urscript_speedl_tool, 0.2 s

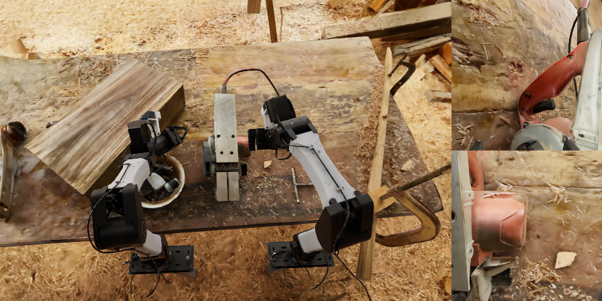R 115 797 443, -22 91 36, 97 18 14, 94. L -170 842 505, 56 47 68, 65 -76 -1, 56. Camera 971, -1 89 46, 100 1 0

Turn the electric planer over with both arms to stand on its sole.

speedl(in_tool([0.043, -0.101, 0.043, -0.06, 0.18, 0.04]), a=5) # right
rq_move(0) # right
speedl(in_tool([0.009, 0.045, 0.083, -0.46, 0.11, -0.27]), a=5) # left
rq_move(106) # left
